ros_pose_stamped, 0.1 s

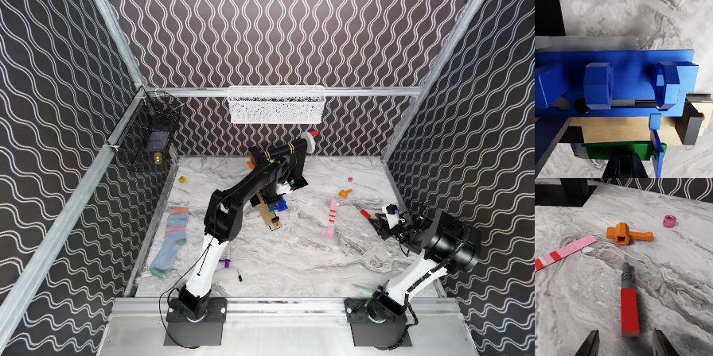R 345 -399 40, 79 48 -38, 52 -86 0, 40. L 396 57 80, 4 1 -100, -90 -43 -4, 9. Camera -125 62 900, 63 0 -78, 0 -100 0
right_pose: {position: {x: 0.3453, y: -0.3992, z: 0.0396}, orientation: {x: -0.801, y: -0.222, z: -0.536, w: 0.149}}
right_gripper: {position: 0.0399}
left_pose: {position: {x: 0.3965, y: 0.0573, z: 0.0801}, orientation: {x: -0.845, y: 0.535, z: -0.014, w: 0.013}}
left_gripper: {position: 0.0089}

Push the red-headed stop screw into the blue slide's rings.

right_pose: {position: {x: 0.3454, y: -0.3992, z: 0.0396}, orientation: {x: -0.800, y: -0.223, z: -0.537, w: 0.148}}
right_gripper: {position: 0.0396}
left_pose: {position: {x: 0.3964, y: 0.0577, z: 0.0799}, orientation: {x: -0.845, y: 0.535, z: -0.013, w: 0.013}}
left_gripper: {position: 0.0000}
